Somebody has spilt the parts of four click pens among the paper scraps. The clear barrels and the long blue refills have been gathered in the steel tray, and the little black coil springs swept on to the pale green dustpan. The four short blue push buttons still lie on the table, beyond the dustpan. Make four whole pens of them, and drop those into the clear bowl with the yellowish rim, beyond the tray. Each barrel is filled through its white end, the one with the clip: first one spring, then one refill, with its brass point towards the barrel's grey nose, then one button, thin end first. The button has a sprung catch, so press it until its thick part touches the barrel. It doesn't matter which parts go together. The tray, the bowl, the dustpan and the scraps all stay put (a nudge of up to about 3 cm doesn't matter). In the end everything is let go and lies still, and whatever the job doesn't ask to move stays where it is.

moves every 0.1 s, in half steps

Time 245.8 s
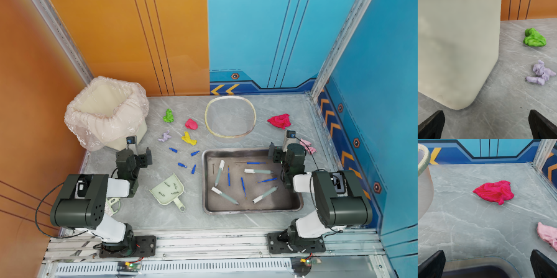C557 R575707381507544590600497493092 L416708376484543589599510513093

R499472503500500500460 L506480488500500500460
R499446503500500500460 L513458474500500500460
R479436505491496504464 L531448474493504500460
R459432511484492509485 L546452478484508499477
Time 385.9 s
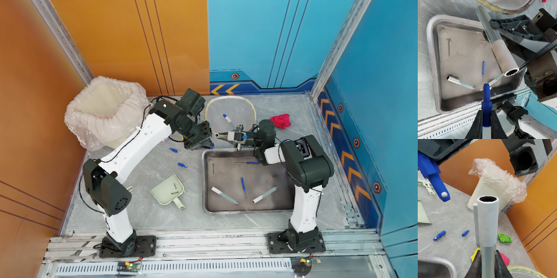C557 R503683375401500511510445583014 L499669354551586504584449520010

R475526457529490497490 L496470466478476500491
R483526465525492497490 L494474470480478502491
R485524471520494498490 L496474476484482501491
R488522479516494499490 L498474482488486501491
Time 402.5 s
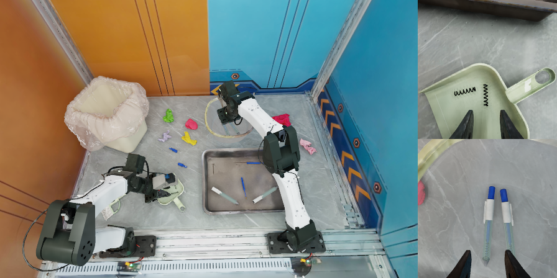C557 R515702413484590541592499538037 L455717330560579512521499402030

R517420447
R509446428489496495500
R501468410485490493500
R495492419483490492500
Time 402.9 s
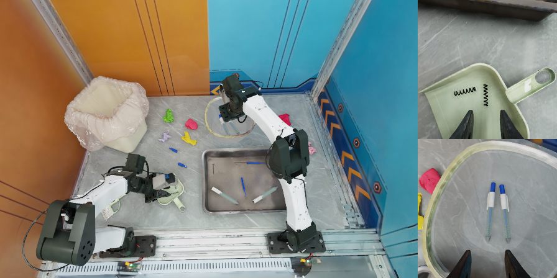C557 R516689405483590541591499540037 L455717330560579512521499402030

R484512416482486491500
R478526418482484491500
R473536404479480488500
R478528425483484490500
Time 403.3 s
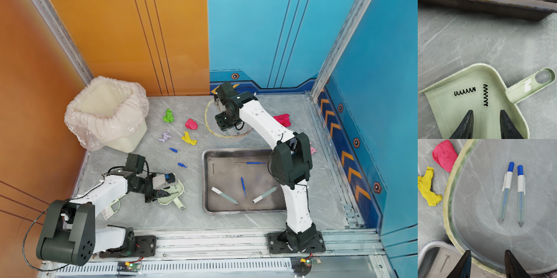C557 R512691393484593534588498548037 L455717330560579512521499402030

R480522429484482491500
R485522425486482490500
R485528408483480490500
R488522426484484491500
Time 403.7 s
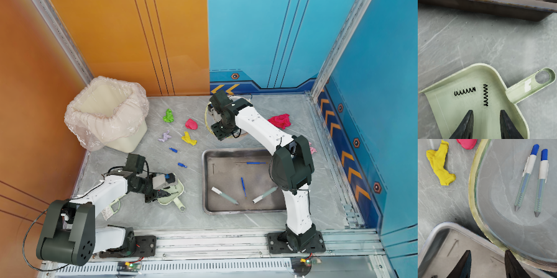C557 R508694383485595528583497556037 L455717330560579512521499402030

R487522424486482490500
R490526422484482491500
R495534404482478488500
R494524424484482491500
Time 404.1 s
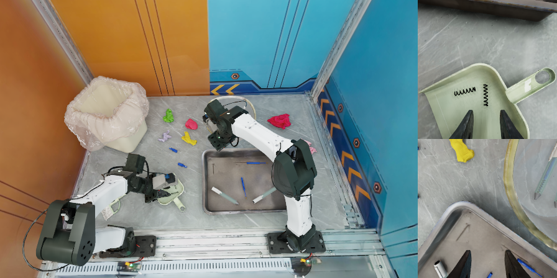C557 R506696372487597522577496564037 L455717330560579512521499402030

R496522423486482490500
R499524418483482490500
R505532402481478486500
R502526421483482490500
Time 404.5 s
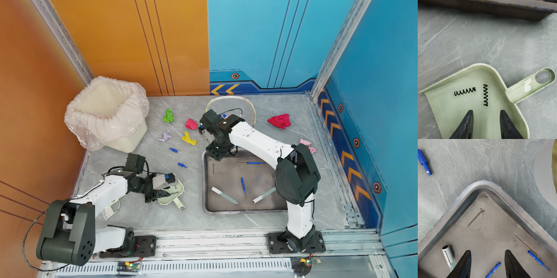C557 R505699361489598517570496571037 L455717330560579512521499402030

R508526419482482488500
R514528415482482488500
R520534399480478485500
R515526417482482488500
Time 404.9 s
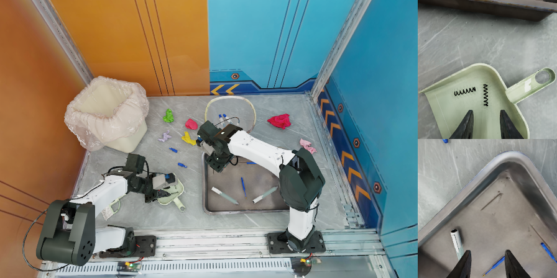C557 R505701350492599512562496578037 L455717330560579512521499402030

R518526420484482487500
R523526421483482485500
R528530413481480484500
R524528418483482485500
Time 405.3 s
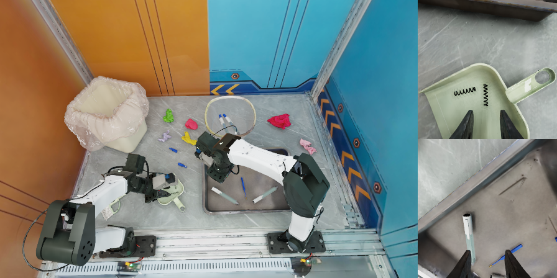C557 R507704340495600508554496584037 L455717330560579512521499402030

R525530434484486487500
R525534449485490489500
R522534458486492490500
R518532463487494492500
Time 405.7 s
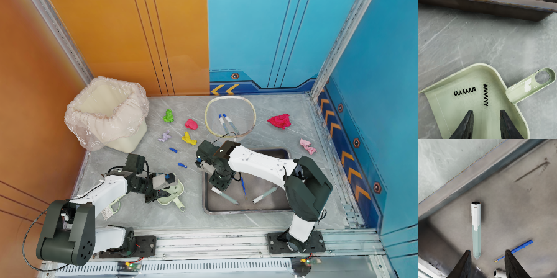C557 R509707335498600505550496586037 L455717330560579512521499402030

R513526467488494494500
R512524468488494494500
R512524468488494494500
R513524467488494494500
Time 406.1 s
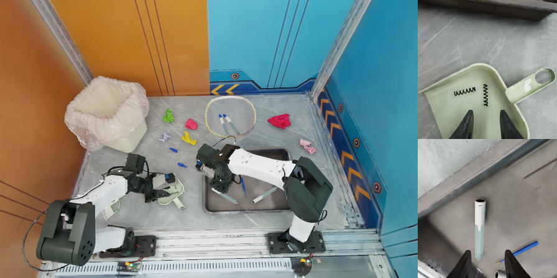C557 R510709333499600505548497588037 L455717329560579512521499402030

R515522468488496494500
R513516474488498494500
R511514478488498494500
R511512478488498494500
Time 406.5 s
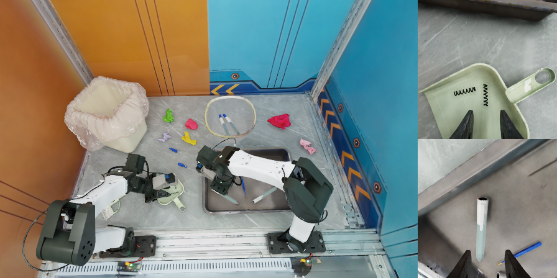C557 R510710332499600504547497588037 L455717329560579512521499402030

R511512478488498494500
R511512478488498494500
R511512478488500494500
R512512479490500492500
R512512482491500494500
R511510488494500495500
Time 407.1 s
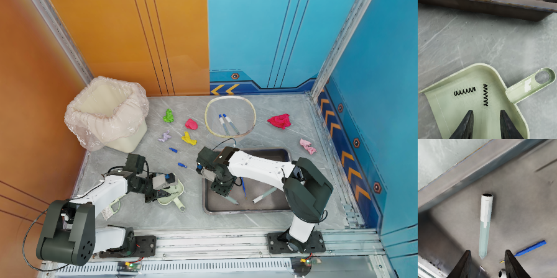C557 R511710330500600501546499589037 L455717329560579512521499402030

R507508493497500495500
R503506498
R501506502
R501506502
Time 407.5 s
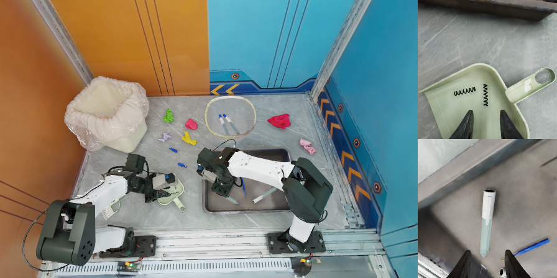C557 R512711329501600500546499589037 L455717329560579512521499402030

R501504502
hold
hold
hold
R503518498500508500496 L509506503500496500487
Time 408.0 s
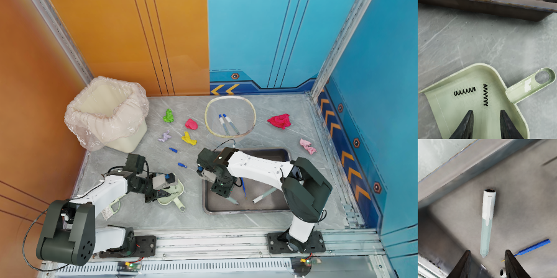C557 R512711329502600500546499589036 L455717330560579512521499402028

R507534493500516500500 L519512506500494500487
R507532493500514500500 L517512508500496500493
R501530497501512502500 L515518507
R491524504503510505500 L508518509
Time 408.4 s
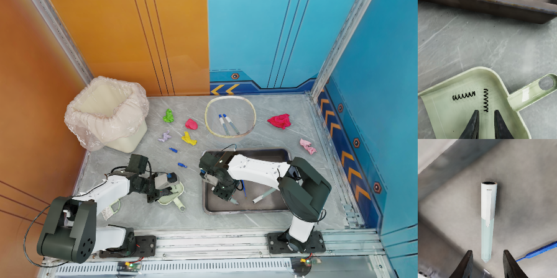C557 R514716327504600498551499586033 L457719330559579512524497403018

R489520505503506505500 L506516505
R491522504503504505500 L505516504
R491520504503504505500 L506514505
R492520503 L505516504
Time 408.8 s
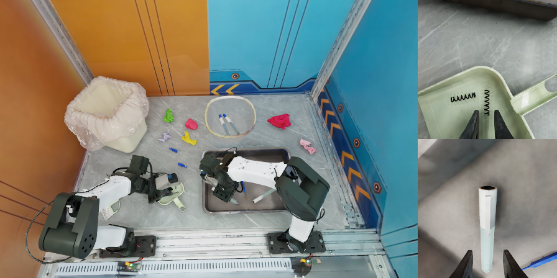C557 R514720327503600499552499585033 L457721330559580512524497403018

R492520503 L505516504
R492518506 L504516502
R492518506 L504516502
R492516506 L504512502
